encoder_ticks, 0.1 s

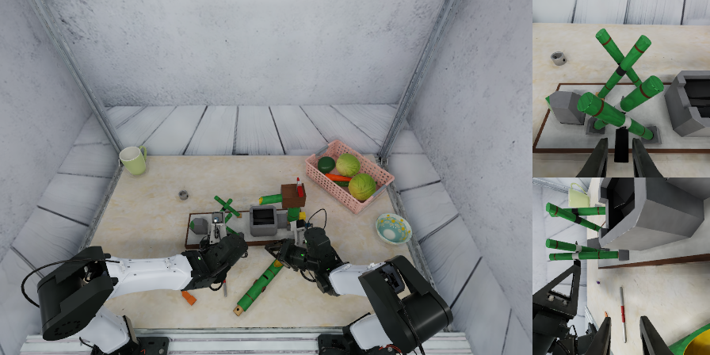R joints 27 83 17 37 -32 61, 261 -79 82, 44 80 -41, 0 -46 -89, 26. L joints -57 92 44 -1 -49 -40, 303 72 108, 87 5 -49, 5 -100 -1, 24. Camera -127 -64 881, 65 0 -76, -1 -100 0
2350,2990,2244,2468,1686,2747,26,1402,3098,2549,2041,1488,1597,24

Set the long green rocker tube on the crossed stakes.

2350,2990,2244,2468,1686,2747,26,1352,3055,2560,1945,1457,1535,24
